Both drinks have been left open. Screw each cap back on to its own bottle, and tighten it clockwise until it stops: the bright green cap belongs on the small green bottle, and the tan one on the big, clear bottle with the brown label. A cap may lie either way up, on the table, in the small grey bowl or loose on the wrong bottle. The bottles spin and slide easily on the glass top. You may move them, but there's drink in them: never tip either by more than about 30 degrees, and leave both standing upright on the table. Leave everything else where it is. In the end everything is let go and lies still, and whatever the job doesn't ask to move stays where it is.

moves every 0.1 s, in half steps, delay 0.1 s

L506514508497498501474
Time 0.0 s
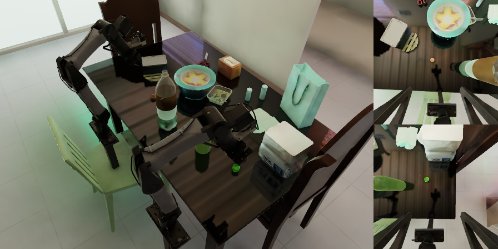C546 R545685394539588528561499420092 L438684536538587530562501421092

L509526516494496504475
L522564533488490511486
L533596550481486517500
L540624561478484520500
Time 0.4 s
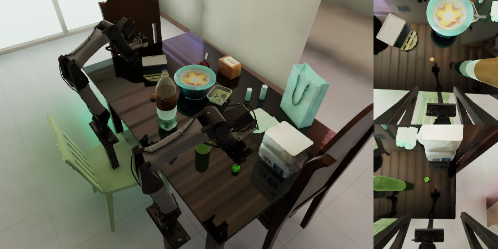C546 R545685394539588528561499420092 L440692539533591525564498423067

L542632568480482521500
L542634568487480519500
L541632570490480516500
L541634565495482513500
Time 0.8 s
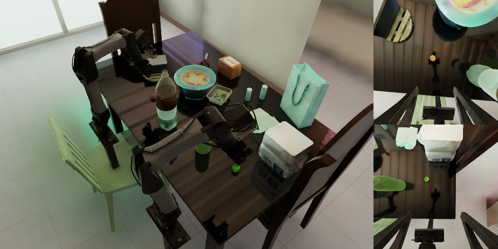C546 R545685394539588528561499420092 L446712547521596516569496428067

L543636564499484510500
L532634547501488509500
L523628531502492507500
L511594512502496505500
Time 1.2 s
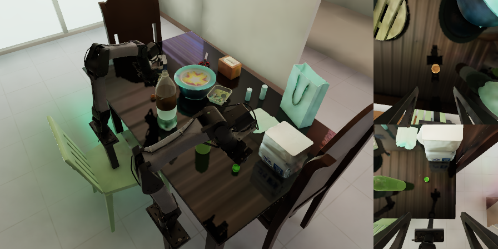C546 R545685394539588528561499420092 L450737555513598512575498434067

L505560504501500504500
L506528502
L504514501
L499514496
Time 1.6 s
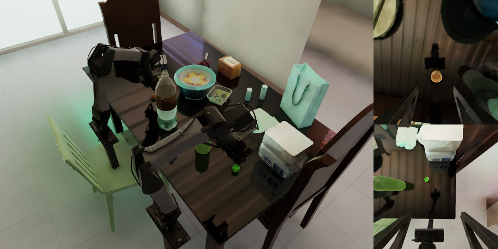C546 R545685394539588528561499420092 L451743556513598513576498434067

L496514492
L494516492498500506500
L495516490498500506500
L494514492498500506500
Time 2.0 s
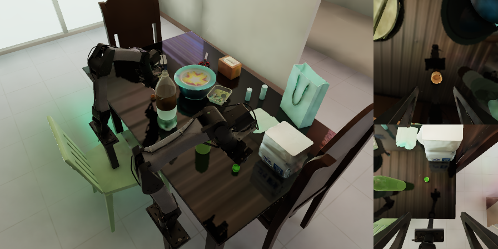C546 R545685394539588528561499420092 L451743556513598513575499434067

L498508495
L499504497
L498500499
hold
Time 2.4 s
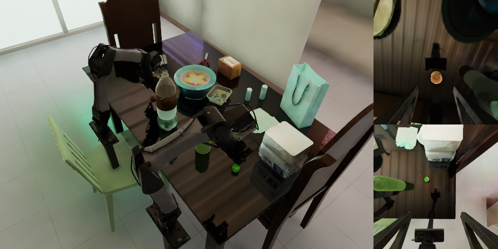C546 R545685394539588528561499420092 L451745555511599513575500434067

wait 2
L502514501
L506530502501500498500
L504546501
L506554502
L507546505503500497477
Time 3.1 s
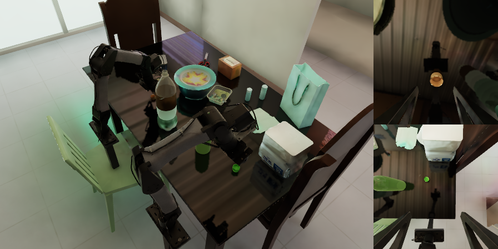C546 R545685394539588528561499420092 L450750554510599511576500435067

L510538508503500497477
L508524507503502497488
L506514506
L505506504
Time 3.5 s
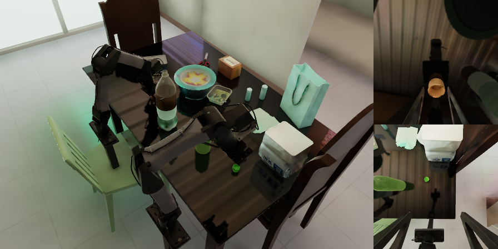C546 R545685394539588528561499420092 L450757554510599511576500435045

L505502504
L505500504
L503500503
L504502501
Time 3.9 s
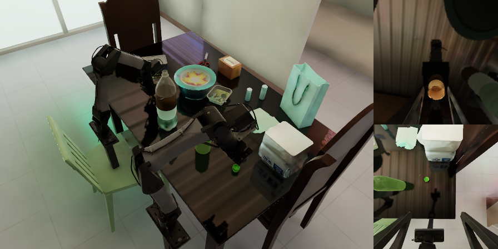C546 R545685394539588528561499420092 L450757554510599512576500435045

hold
hold
hold
L500500500500500500470
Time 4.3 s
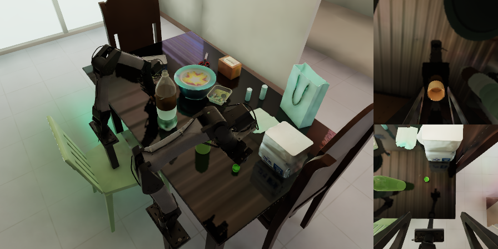C546 R545685394539588528561499420092 L451757555511599512576500435045

L500500500500500500470
L500500500500500500484
L500500500500500500487
L500500500500500500487
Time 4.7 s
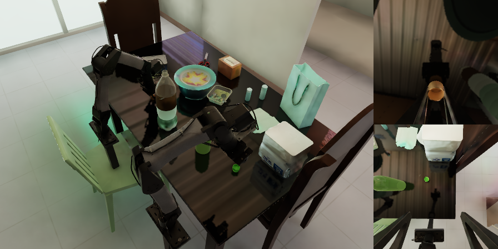C546 R545685394539588528561499420092 L451757555511599512576500435028

L500500500500500500487
L498486495497500501490
L495470490495500502490
L500422477498500493490
L508376465500500483490
L521338446507500462490
L530320432513502445490
R495496515509506499468 L527334412512504436490
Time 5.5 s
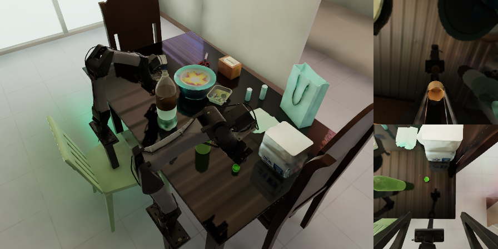C546 R545685394539588528561499420092 L452743551519597516575497433028

R488490528517512500468 L516362393505508436490
R467480563536518500482 L515376391504512434490
R449462590554520498500 L523370398509516427490
R428448615570522501500 L530358402513520420490
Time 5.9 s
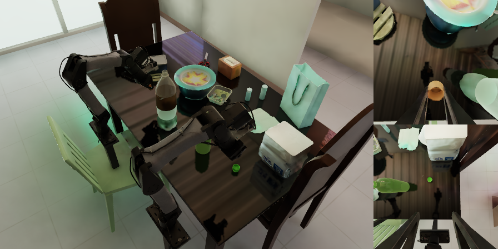C546 R542686399537587532558505418060 L452723535546586521568481429028

R421440627580524507500 L533348406517524415490
R419438635586522520500 L532344403518532413490
R420440637587520529500 L531342399519536411490
R421436635588518539500 L530340392519546411490
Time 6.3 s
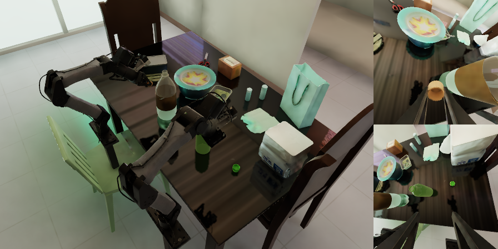C546 R527682418535576555552533422060 L454704520576561521550466420028

R417430634588516546500 L528338385519552411490
R413424633585514553500 L528340378517560415490
R409418631586512558500 L528342372517566417490
R409416627583512565500 L528350368517572421490
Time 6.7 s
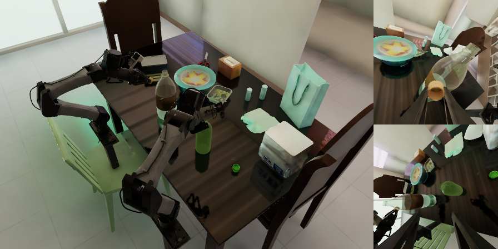C546 R511680438522561576538567436060 L458687504596528504515460410028

R409414625578512572500 L523356368516574425490
R411412621573512576500 L518376381514570437490
R413418622568512579500 L516394395511562445490
R408438616553512567500 L507422420508546458490
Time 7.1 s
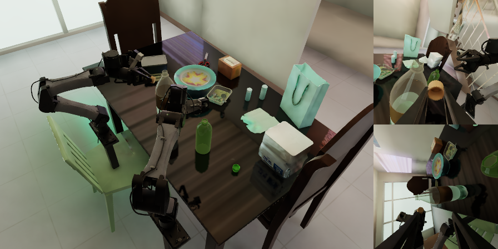C546 R491674458503538592505592462060 L465672485595499468469465411028

R403448608541512557500 L500440439507536468490
R428452578530510536500 L490450463507522475490
R459454549523510519500 L485458478505514480490
R494442523523512508500 L481460483504510482490
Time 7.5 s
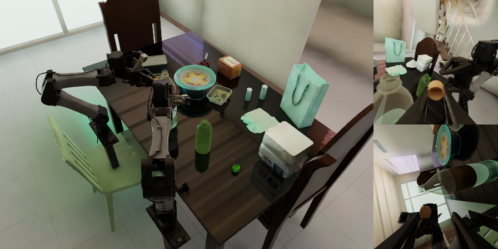C546 R475677471495533594486593467060 L468671479590494457457468416028

R508434513522512504500 L482464485503508484490
R507436511520508503500 L483468488503506486490
R505440510520506503500 L483470488503506486490
R503444510518506502500 L485474488504504489490
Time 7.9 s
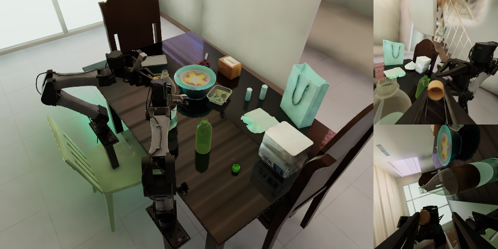C546 R476676472498531595484594469060 L468669478589492455455469416028

R505446510518506502500 L488480492503504492490
R504454508516504502500 L493488495
R502468505510502501500 L498494499
R501488503
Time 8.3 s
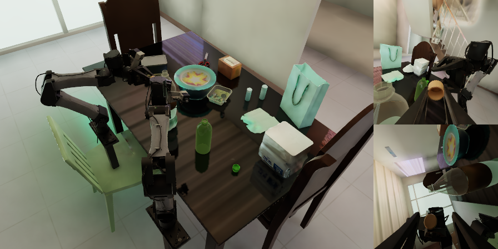C546 R476670473500524597483595476060 L466666477587489453452472417028

L499496502
L501496503
R500506500 L501496503
R500506500 L501496503
R498504499 L499496502
R500504500 L499496502
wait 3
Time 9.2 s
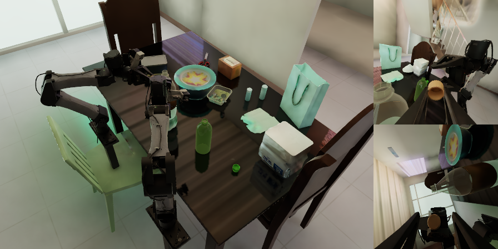C546 R476669473500523597482596477060 L466666477587489453451473417028

hold
hold
hold
hold
hold
